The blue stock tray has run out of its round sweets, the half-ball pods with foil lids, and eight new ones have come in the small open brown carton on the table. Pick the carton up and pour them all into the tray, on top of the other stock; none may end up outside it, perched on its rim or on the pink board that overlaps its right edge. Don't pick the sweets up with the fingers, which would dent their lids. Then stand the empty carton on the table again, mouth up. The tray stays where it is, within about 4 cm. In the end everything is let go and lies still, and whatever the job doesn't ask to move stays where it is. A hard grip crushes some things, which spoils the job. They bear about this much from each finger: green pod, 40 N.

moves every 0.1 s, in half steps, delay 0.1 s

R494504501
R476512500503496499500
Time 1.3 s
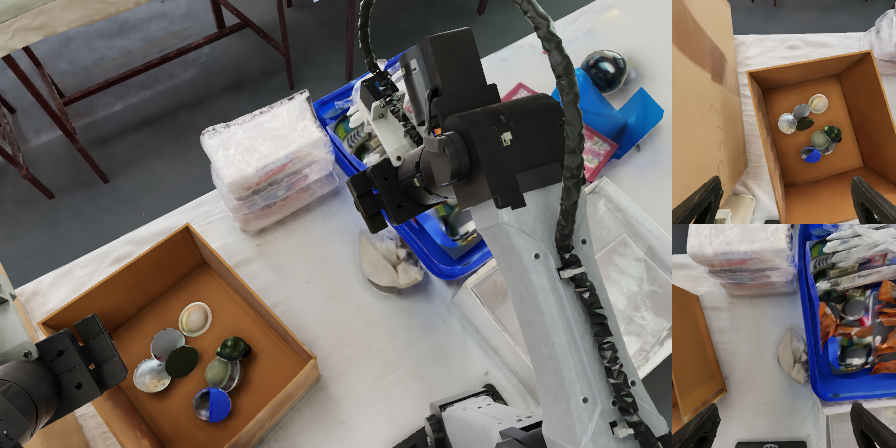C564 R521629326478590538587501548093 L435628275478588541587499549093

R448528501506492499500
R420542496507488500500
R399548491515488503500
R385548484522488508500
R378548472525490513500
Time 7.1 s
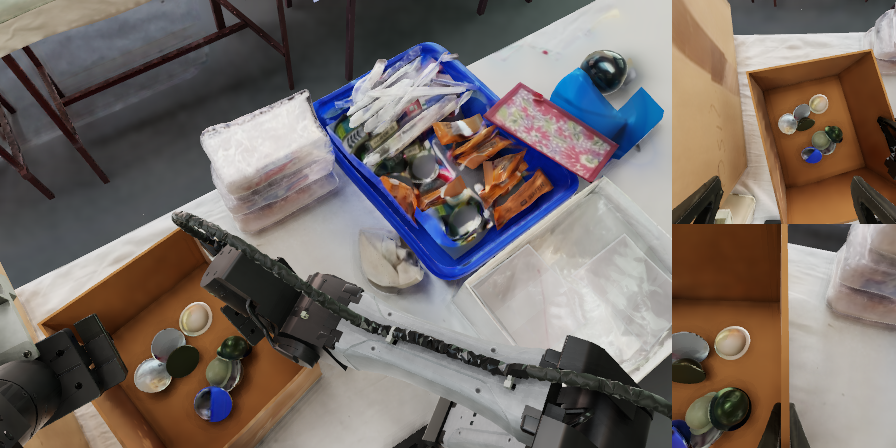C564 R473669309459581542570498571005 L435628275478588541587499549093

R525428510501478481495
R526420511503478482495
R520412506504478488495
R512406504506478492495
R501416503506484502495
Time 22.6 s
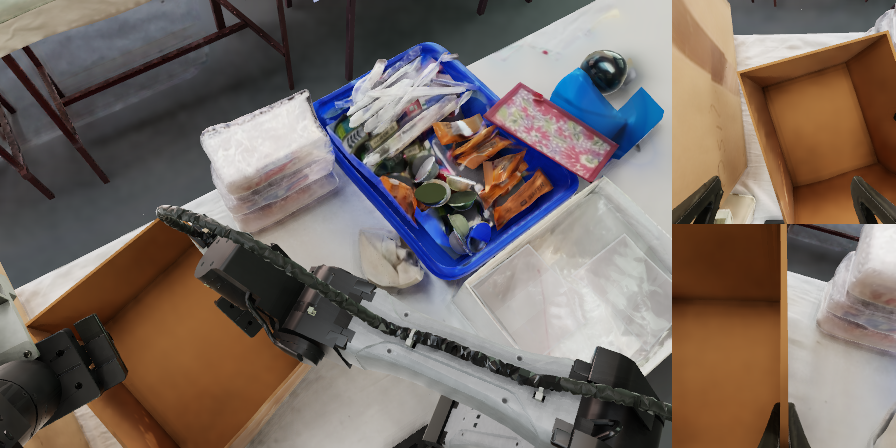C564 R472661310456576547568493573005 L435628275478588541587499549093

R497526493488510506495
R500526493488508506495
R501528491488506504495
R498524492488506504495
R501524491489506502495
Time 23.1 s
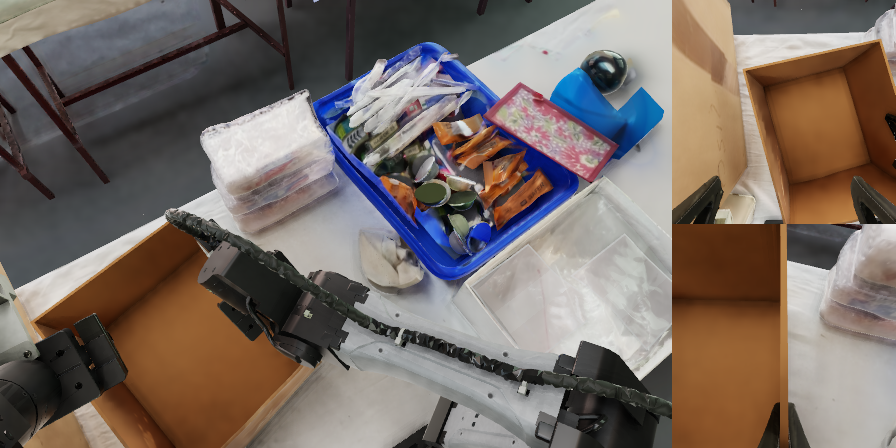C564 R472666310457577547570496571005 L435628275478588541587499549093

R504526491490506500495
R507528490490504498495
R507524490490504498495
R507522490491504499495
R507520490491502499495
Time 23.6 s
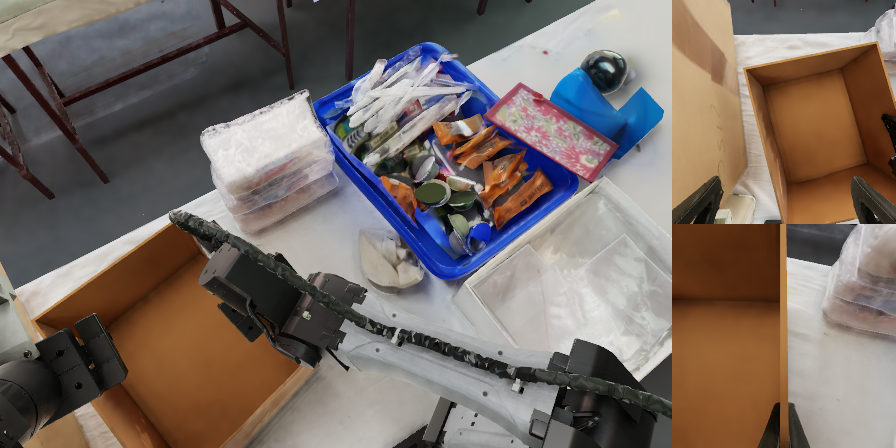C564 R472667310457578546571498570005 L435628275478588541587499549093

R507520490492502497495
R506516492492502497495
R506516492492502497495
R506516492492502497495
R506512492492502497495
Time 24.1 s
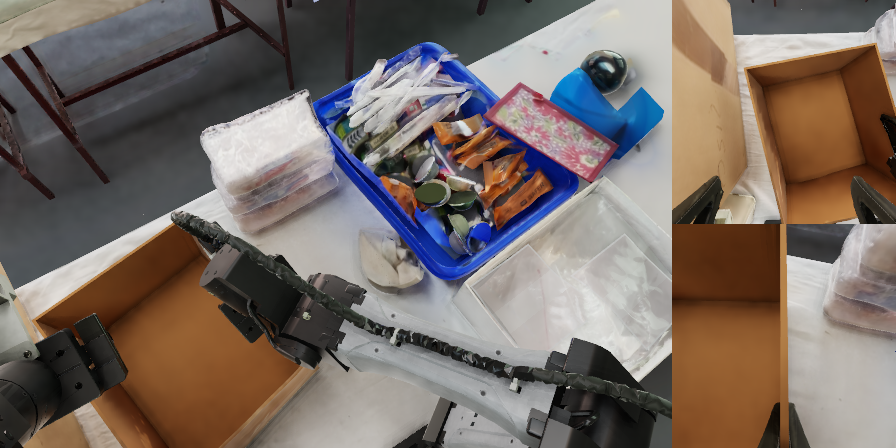C564 R472668310457578546572499570005 L435628275478588541587499549093

R505508493495500497495
R505506496
R504502498
hold
hold
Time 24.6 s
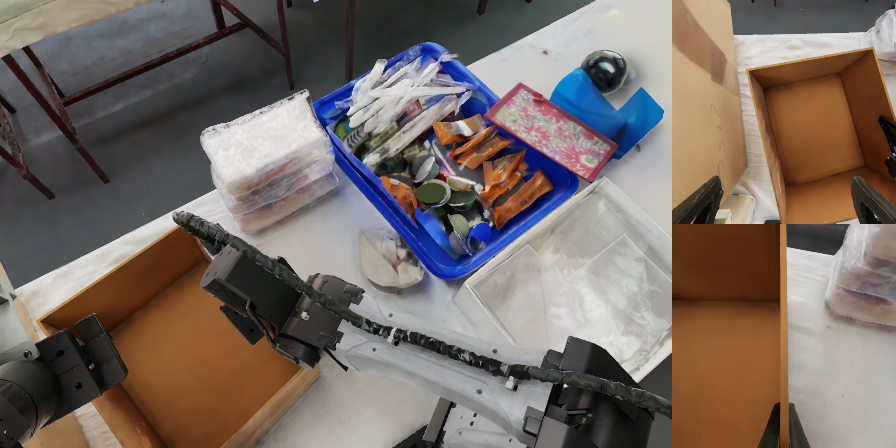C564 R472670309458579544572499569005 L435628275478588541587499549093

R502500501500500500533
R500498500500500500533
R502498501500500500522
hold
hold
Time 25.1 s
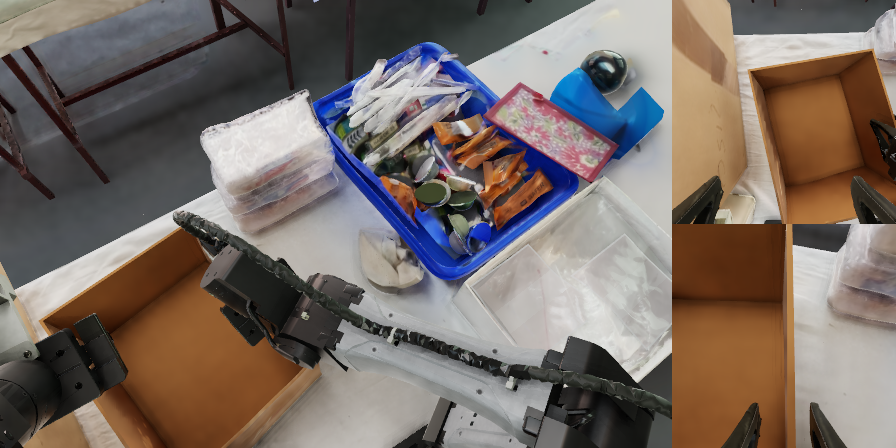C564 R472670308458580543572500570037 L435628275478588541587499549093

hold
R499486494
R499476487503498499500
R506452480503496499500
R511430474
R527416482502502501500
R538418490501508498500
R555432502497514493500
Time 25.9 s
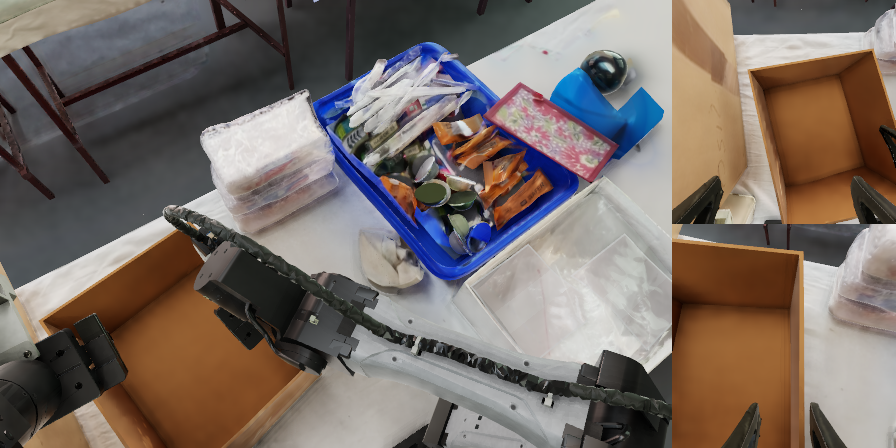C564 R472659305454578543570501572037 L435628275478588541587499549093

R565442508495518489500
R575448515494522488500
R579450516494524488500
R581452513494524488500
R581452510492524490500
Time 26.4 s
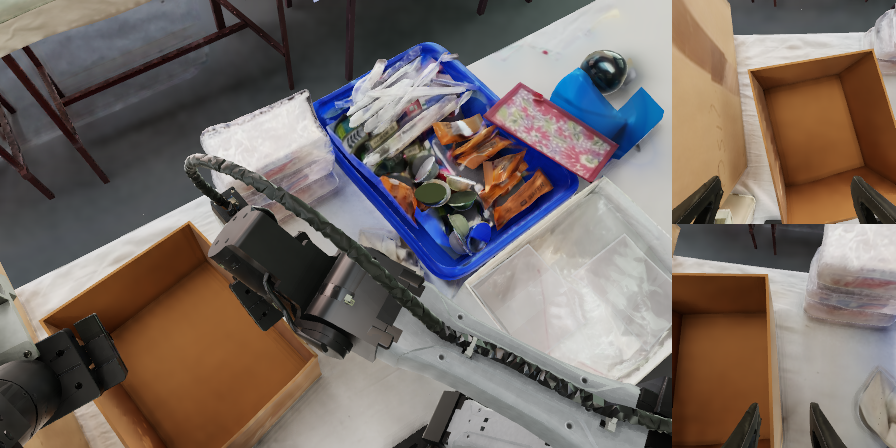C564 R481646308460579546577502564037 L435628275478588541587499549093

R580456507492524490500
R581458503492524490500
R567470498492518490500
R555480494494514491500
R539494493494510491500
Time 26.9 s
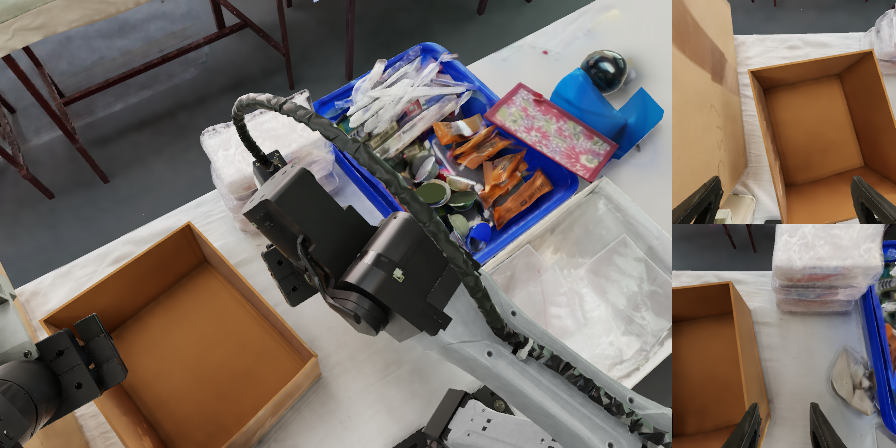C564 R493636311468582548584502554037 L435628275478588541587499549093

R527500492496506492500
R518498495498504496500
R514496497
R511496498
R510496500
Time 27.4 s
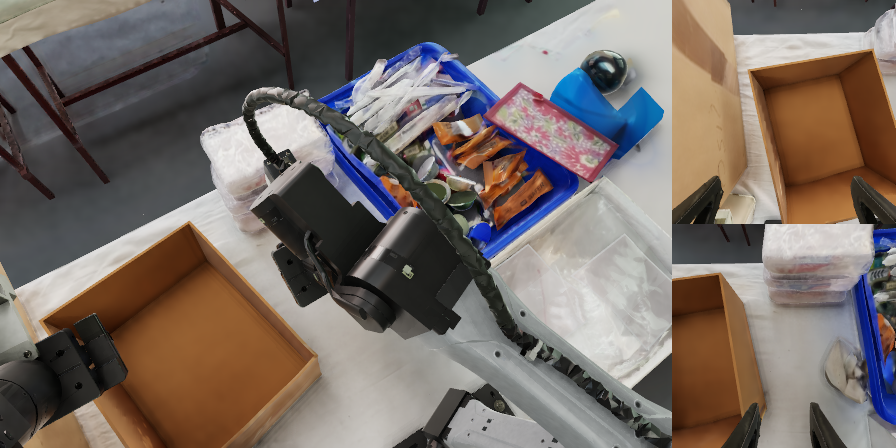C564 R496636310471584547585500552037 L435628275478588541587499549093

R508494498
R507494500
R504496501
hold
hold
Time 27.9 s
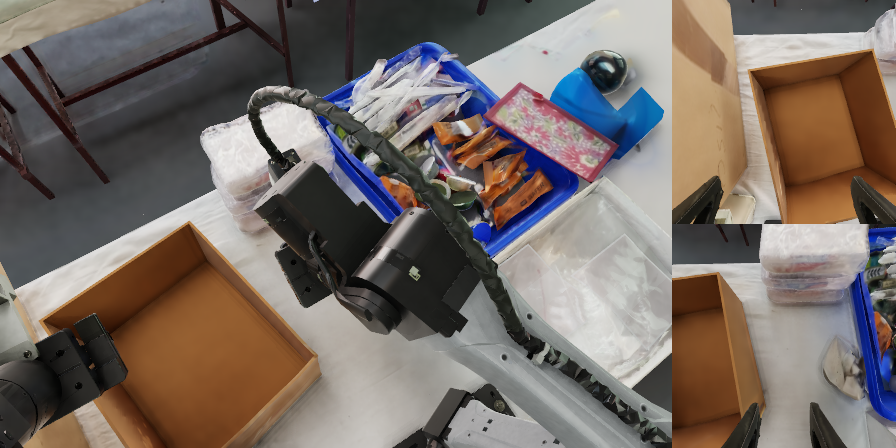C564 R497636310472584547586500551037 L435628275478588541587499549093

hold
hold
hold
hold
hold
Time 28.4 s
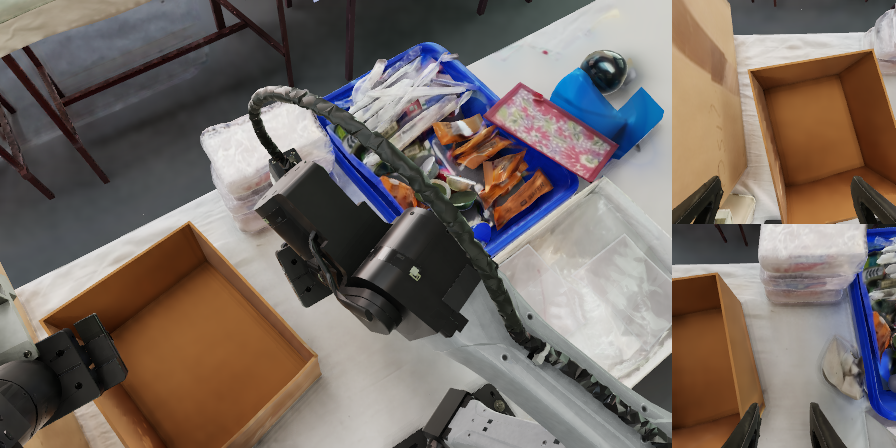C564 R497636310472584547586500551037 L435628275478588541587499549093

hold
hold
hold
hold
hold
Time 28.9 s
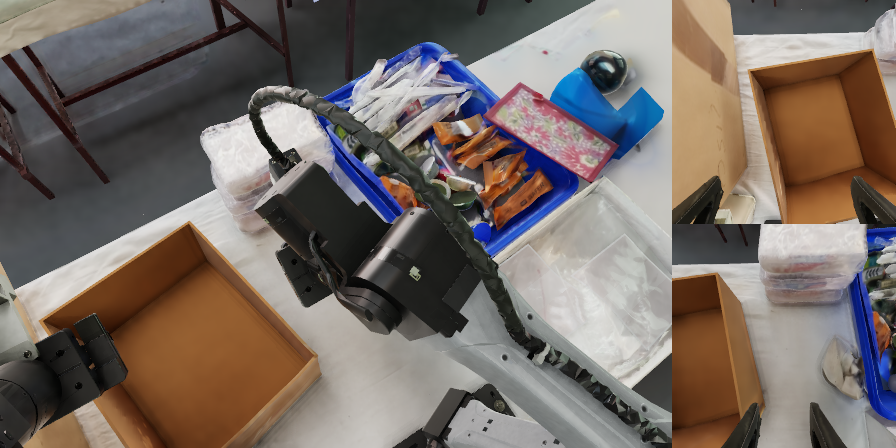C564 R497636310472584547586500551037 L435628275478588541587499549093

hold
hold
hold
hold
hold
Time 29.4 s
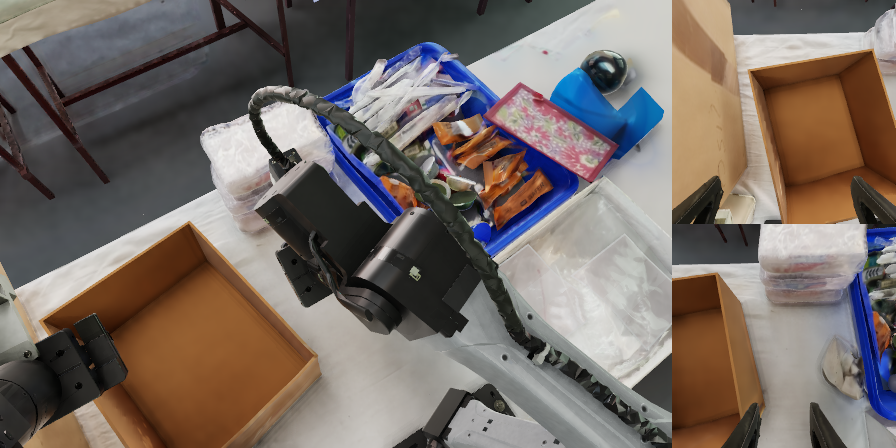C564 R497636310472584547586500551037 L435628275478588541587499549093

done
